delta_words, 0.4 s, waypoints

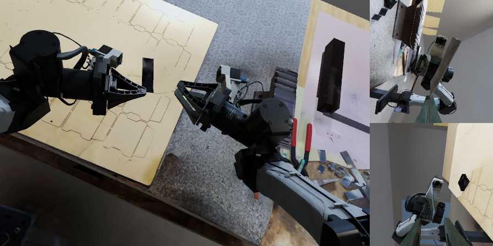R 93 489 317, -86 -1 50, 4 100 8, 33. L 9 491 305, 100 7 4, 6 -97 23, 1. Camera 726, 18 88 44, 98 -20 0

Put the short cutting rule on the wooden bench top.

R left 28 down 18 away 12 tipnear 5 tipleft 3 close 1 L right 8 down 9 near 5 tipnear 9 ccw 3 tipright 1 close 1
